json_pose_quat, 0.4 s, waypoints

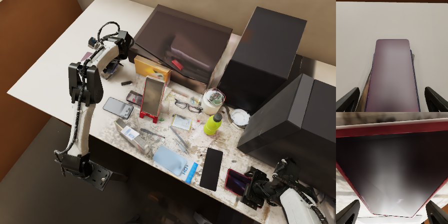R 219 -310 20, 0 26 -97, -100 3 1, 93. L 491 542 65, -7 81 -58, 100 6 -2, 93. Camera 84 -32 794, 36 17 -92, 42 -91 0
{"right": {"position": [0.219, -0.310, 0.020], "rotation": [0.090, -0.690, 0.712, 0.094], "gripper": 0.093}, "left": {"position": [0.491, 0.542, 0.065], "rotation": [0.341, -0.612, -0.645, -0.306], "gripper": 0.093}}

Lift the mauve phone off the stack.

{"right": {"position": [0.220, -0.310, 0.020], "rotation": [0.090, -0.690, 0.712, 0.093], "gripper": 0.094}, "left": {"position": [0.491, 0.542, 0.054], "rotation": [0.336, -0.610, -0.647, -0.311], "gripper": 0.094}}
